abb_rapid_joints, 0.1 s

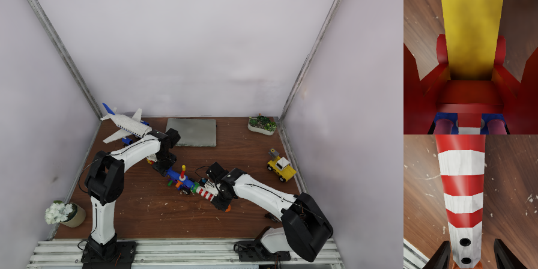R joints 40 80 48 -52 -3 -16, 179 -143 63, 6 10 -99, 84 -55 0, 53. L joints -31 118 93 -66 -1 -88, 334 109 62, 0 2 -100, 85 -53 -1, 52. Camera -120 -53 896, 63 -1 -78, -1 -100 1
T_ROB_R: MoveAbsJ [39.9,80.1,47.9,-51.5,-2.9,-16.1], vmax, fine, tool0;
T_ROB_R: g_MoveTo 52.5;
T_ROB_L: MoveAbsJ [-31.0,118.2,92.8,-66.0,-0.8,-88.2], vmax, fine, tool0;
T_ROB_L: g_MoveTo 51.8;

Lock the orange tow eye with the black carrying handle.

T_ROB_R: MoveAbsJ [38.8,78.7,51.1,-65.4,-0.7,-17.3], vmax, fine, tool0;
T_ROB_R: g_MoveTo 53.4;
T_ROB_L: MoveAbsJ [-30.5,118.5,93.2,-66.4,-0.5,-88.0], vmax, fine, tool0;
T_ROB_L: g_MoveTo 37.8;
